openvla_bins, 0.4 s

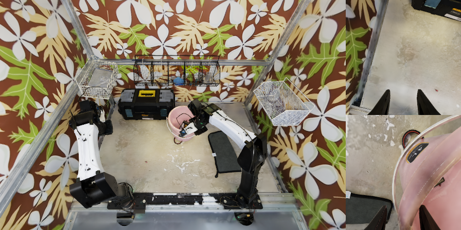R 132 94 861, -12 45 88, -49 -80 34, 40. L -351 87 747, -11 28 95, 96 -20 17, 36. Camera 894, 0 -63 -78

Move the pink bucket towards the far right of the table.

128 128 128 128 127 128 0 128 128 128 128 128 128 102
